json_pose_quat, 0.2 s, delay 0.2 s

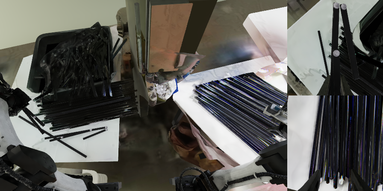R 205 -549 139, 29 18 -94, 73 -68 9, 50. L 354 501 191, 29 31 -90, 73 -68 0, 17. Camera 54 12 798, 45 -3 -89, -7 -100 0
{"right": {"position": [0.205, -0.549, 0.139], "rotation": [0.025, -0.899, -0.401, -0.174], "gripper": 0.050}, "left": {"position": [0.354, 0.501, 0.191], "rotation": [0.088, -0.895, -0.389, -0.201], "gripper": 0.017}}

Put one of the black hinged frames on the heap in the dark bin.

{"left": {"position": [0.425, 0.475, 0.232], "rotation": [0.075, -0.933, -0.190, -0.295], "gripper": 0.000}}
